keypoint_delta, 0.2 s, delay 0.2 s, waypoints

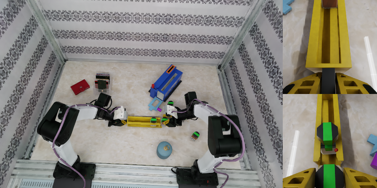R 137 884 390, -76 65 4, 5 -1 100, 30. L -87 924 399, 76 65 -2, -4 2 -100, 12. Camera 954, 1 85 53, 100 -1 0

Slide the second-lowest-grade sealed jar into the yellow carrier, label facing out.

R497507501503500528499500468 L500500500501500512500500488
